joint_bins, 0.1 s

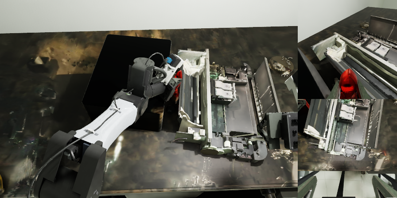R joints -13 76 97 -83 -6 -11, 275 -275 302, 48 0 -88, 0 -100 0, 92. L joints -23 126 94 9 28 13, 538 -90 158, 56 -76 -35, -81 -58 -3, 26. Camera 100 24 699, 55 -2 -83, -4 -100 0

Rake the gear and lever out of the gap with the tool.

128 128 128 128 128 128 255 121 125 126 124 103 118 0
